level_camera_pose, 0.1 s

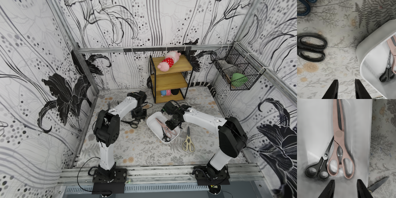R 142 773 409, -6 97 22, 80 -8 60, 37. L -67 773 454, 15 99 -3, 99 -15 2, 25. Camera 874, -2 76 65, 100 3 0
R535693352494597522580492560037 L483693364515599497599485502025

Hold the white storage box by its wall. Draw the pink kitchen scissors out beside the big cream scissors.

R534692351493597525580490559036 L488691364518598500598482502024
